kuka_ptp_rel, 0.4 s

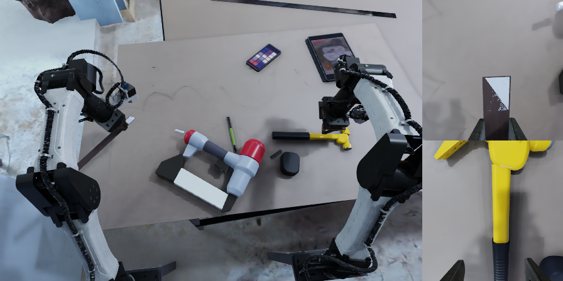R joints -11 127 114 -77 0 88, 421 -380 90, -1 0 -100, -99 15 1, 55. L joints 3 133 134 -87 12 47, 461 290 143, 8 -21 -97, -70 -71 10, 21. Camera 80 26 791, 42 -2 -91, -10 -100 -2

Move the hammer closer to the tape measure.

R: PTP_REL {A1 0.45, A2 -1.09, A3 -8.21, A4 7.07, A5 -0.02, A6 0.43}
R: GRIP(56.2)
L: GRIP(0.0)
